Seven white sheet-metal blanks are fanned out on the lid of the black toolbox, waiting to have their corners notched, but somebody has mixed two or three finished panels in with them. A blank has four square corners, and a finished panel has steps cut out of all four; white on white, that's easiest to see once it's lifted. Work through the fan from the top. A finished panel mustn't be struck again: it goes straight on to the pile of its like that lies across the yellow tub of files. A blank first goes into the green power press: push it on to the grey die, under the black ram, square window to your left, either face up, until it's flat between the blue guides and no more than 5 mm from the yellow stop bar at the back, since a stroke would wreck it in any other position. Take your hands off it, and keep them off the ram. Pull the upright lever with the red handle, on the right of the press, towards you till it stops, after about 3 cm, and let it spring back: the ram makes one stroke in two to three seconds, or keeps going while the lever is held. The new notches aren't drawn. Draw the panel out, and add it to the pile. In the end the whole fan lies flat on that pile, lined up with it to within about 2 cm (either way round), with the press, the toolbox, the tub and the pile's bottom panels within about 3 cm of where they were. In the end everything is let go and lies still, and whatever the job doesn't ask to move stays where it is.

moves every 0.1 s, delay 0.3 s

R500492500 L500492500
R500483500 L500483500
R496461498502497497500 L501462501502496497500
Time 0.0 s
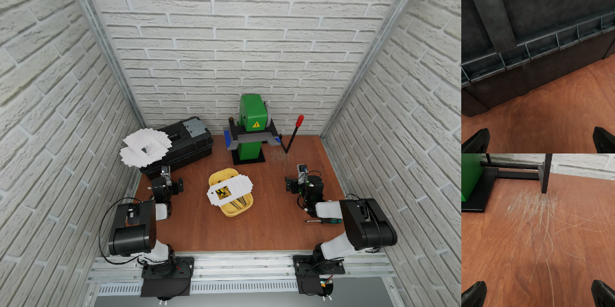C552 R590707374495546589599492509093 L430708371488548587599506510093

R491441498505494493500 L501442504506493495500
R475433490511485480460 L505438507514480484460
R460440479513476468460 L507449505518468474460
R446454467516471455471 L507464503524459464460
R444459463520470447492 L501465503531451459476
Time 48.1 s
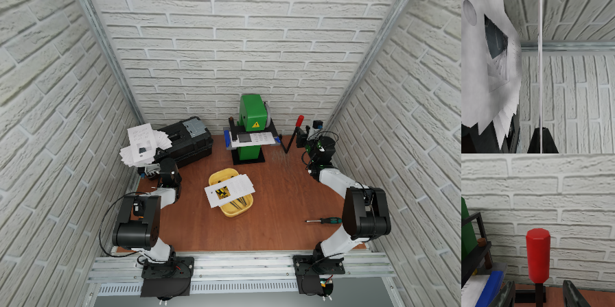C552 R590652410488500599599501512042 L422667387447500585500400500002

R500498500
hold
hold
hold
hold
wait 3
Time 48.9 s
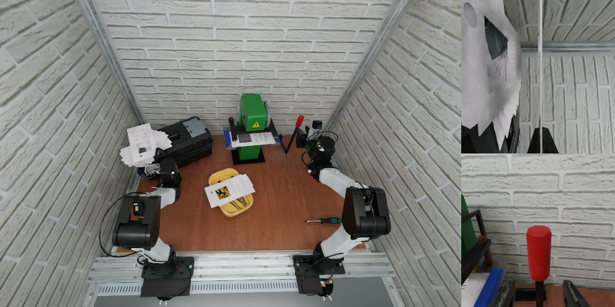C552 R590653410488500599599500512042 L422667387447500585500400500002

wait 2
R499498504
R497499508
R496499518
R496500526
R495501524
R495503519
R498505509498500500460
R500505504497500500460
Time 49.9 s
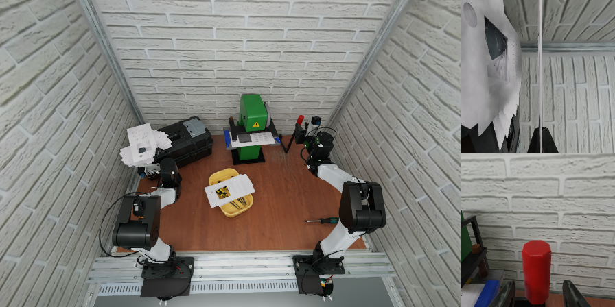C552 R590651416488498599599500512042 L422667387447500585500400500002

R501508498498501501477
R501510495498501500477
R502515488500501501477
R503520480502501501490
R504525474503501501490
R504527472502500501490
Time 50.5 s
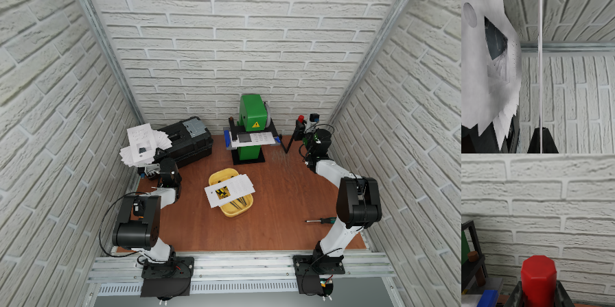C552 R589651419487497599599500513024 L422667387447500585500400500002

R503526475500500500490
R502524479
R500520485496500500514
R500518488494500500513
R500517490494500500511
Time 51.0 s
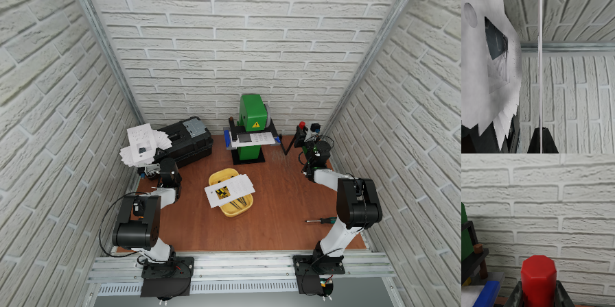C552 R590655413488487598599500512024 L422667387447500585500400500002

R500508492496500500500
R500503493
R500503493
R500502494
R500500496
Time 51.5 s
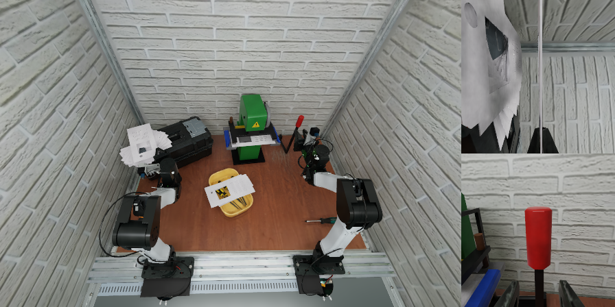C552 R590659411488489599599501512035 L422667387447500585500400500002

hold
hold
hold
hold
hold
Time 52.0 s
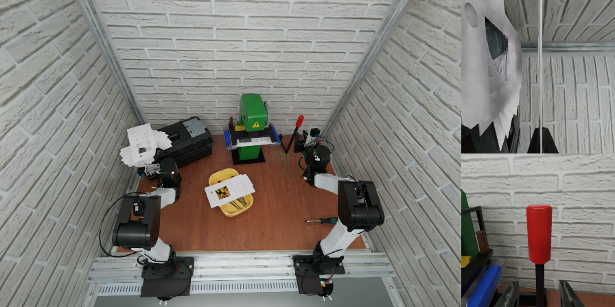C552 R590659409488491599599501512035 L422667387447500585500400500002

hold
hold
hold
hold
R496501493499500496510
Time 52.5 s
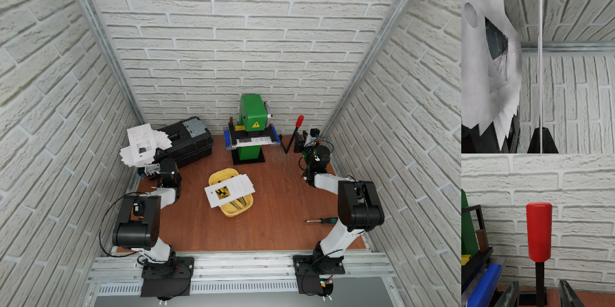C552 R590660409488491599599501512035 L422667387447500585500400500002

R491502487499500493510
R479505471498501482506
R467507459497502473500
R451516459499503458500
R446524466502504446500
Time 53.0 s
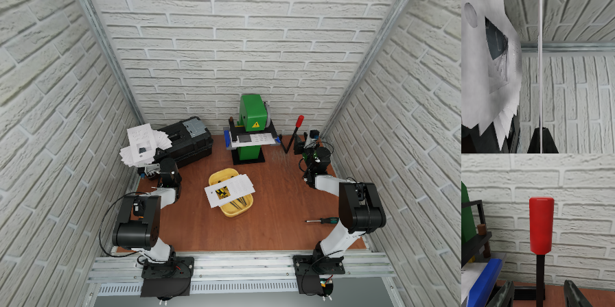C552 R589661406488493599599497512044 L422667387447500585500400500002

R442537479505507435500
R442543486508508428500
R439535496512509425500
R439527501513509425500
R448509512514509436500
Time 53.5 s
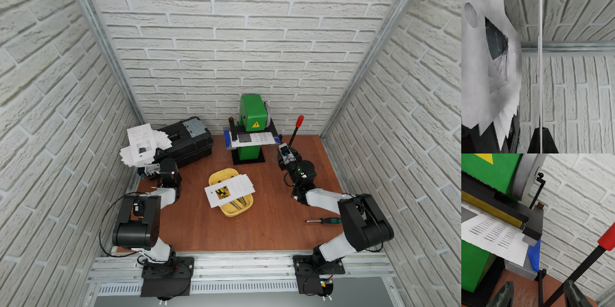C552 R564669390481500598581444516044 L422667387447500585500400500002

R456492523515508448500
R476487528512508466500
R489493527507507479500
R497501518503505489500
R499505512501504494500
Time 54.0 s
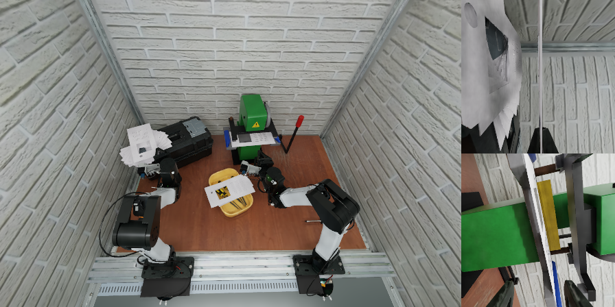C552 R538679391482502598515401505044 L422667387447500585500400500002

R500508508499503496500
R500507507499503498500
R500506507
R500506507
R500506505
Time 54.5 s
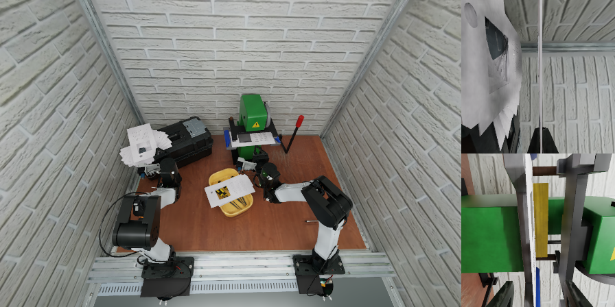C552 R537676395486499599501400499044 L422667387447500585500400500002

R500505503
hold
hold
hold
hold
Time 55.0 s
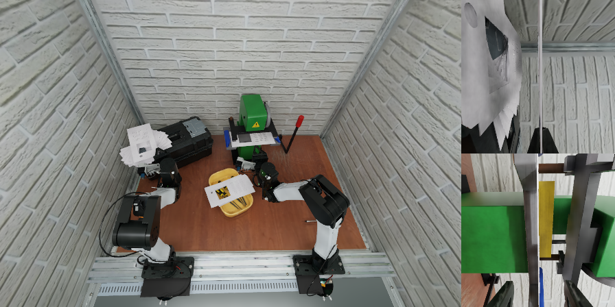C552 R537678397488500599500400500044 L422667387447500585500400500002

hold
R499500503
R499500506
R498500514
R496500520
R497501520
R499503516
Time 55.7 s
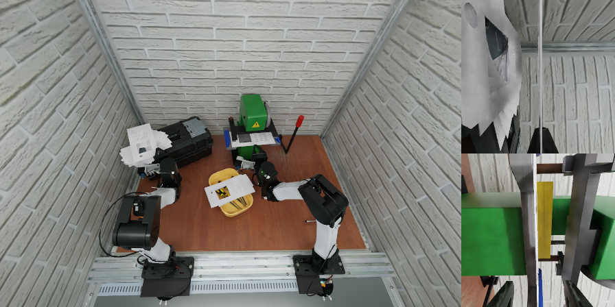C552 R536677398488499599501400500044 L422667387447500585500400500002

R498504508499498499460
R497504504499497500460
R497503501499497500475
R498500501
R498497499
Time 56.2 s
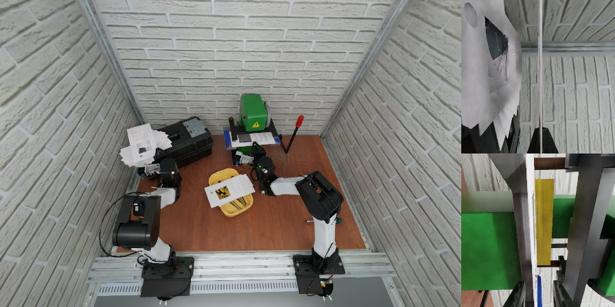C552 R536677404490499599501400499013 L422667387447500585500400500002

R498495497
R500491484
R502488472
R505488446
R508488428
R502492419499498501499
R497495420498497501499
R481504428493492500499
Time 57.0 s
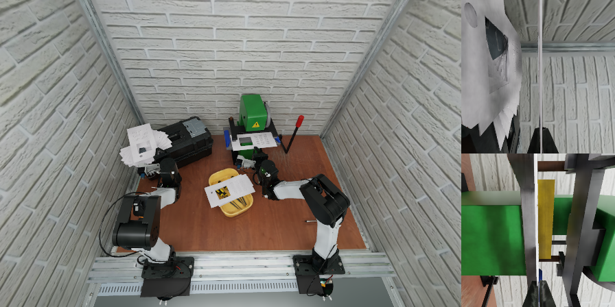C552 R537677396487502599500400502002 L422667387447500585500400500002

R470512434488488498499
R461519440483486497499
R459523442481485496499
R461524445481485495499
R462522449482486495499
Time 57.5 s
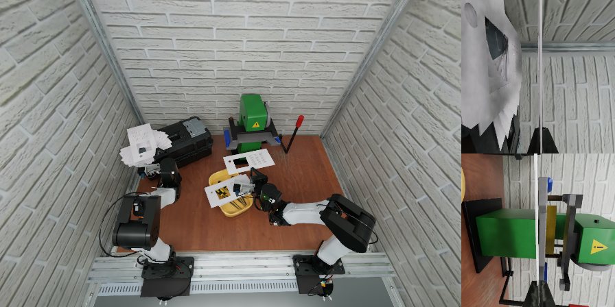C552 R528680366474511596496401511002 L422667387447500585500400500002

R472510464487490497499
R481500476491493500499
R492494488495497502499
R497491494498499504499
R497487496500500505499
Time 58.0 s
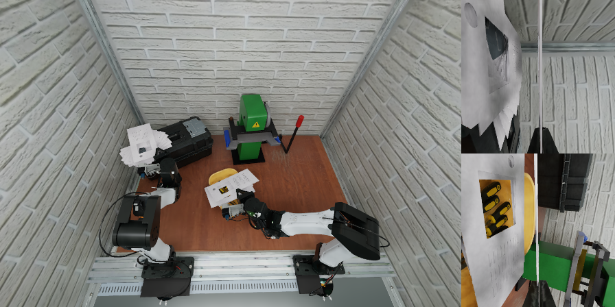C552 R513691346459536584481407531002 L422667387447500585500400500002

R496483497502500506499
R495482497502499506499
R495481498502499507499
R496482499502500506499
R497485499502500505499
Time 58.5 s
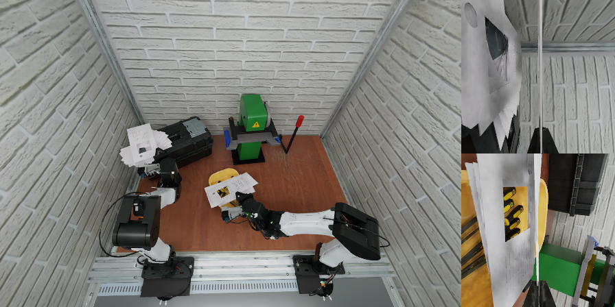C552 R512694344459541581478409535002 L422667387447500585500400500002

R497491500502500503499
R499497500
hold
hold
hold
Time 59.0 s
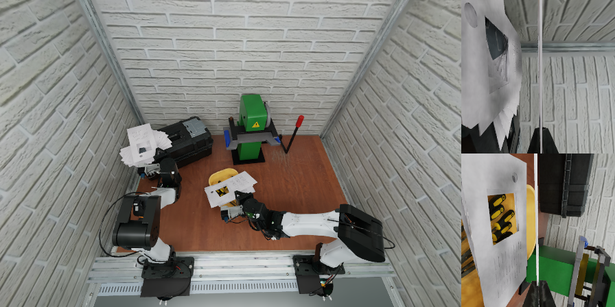C552 R511689343456538582482407533002 L422667387447500585500400500002

hold
R501502501
R502503500
R501503500
R501503500
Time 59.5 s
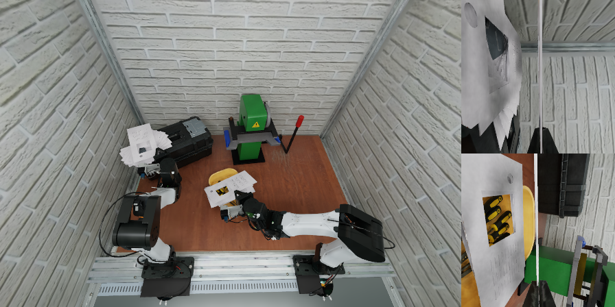C552 R511689344456537582484407533002 L422667387447500585500400500002

R501504500
R501504500
R503512500499500497499
R505520501498500496499
R506527502499500496499
R507532503499501495499
R506529503499500496499
R504521504
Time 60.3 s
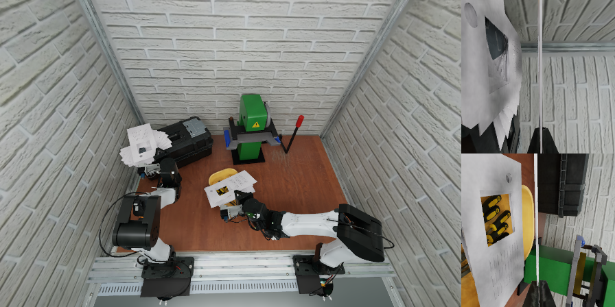C552 R511689344456536582484407532002 L422667387447500585500400500002

R501509503500500501499
R500506502500500501499
R500504501499500501533
R501504500498500500533
R504512499494500496522
